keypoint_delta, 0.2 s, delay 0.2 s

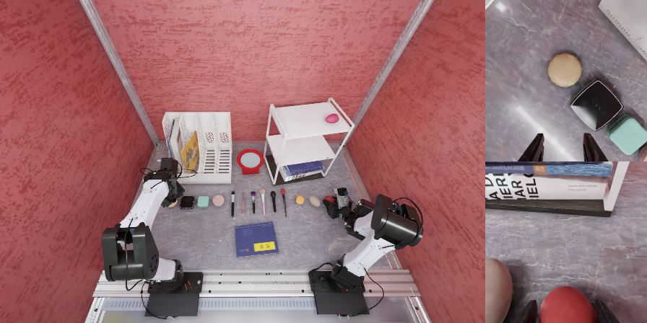R 432 864 457, -28 44 85, 95 0 31, 46. L -306 757 409, -25 94 24, 69 0 72, 32. Camera 884, 0 78 63, 100 0 0

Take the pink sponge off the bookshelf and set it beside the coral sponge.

R500489496492504493500509497 L500500500497500497503500503
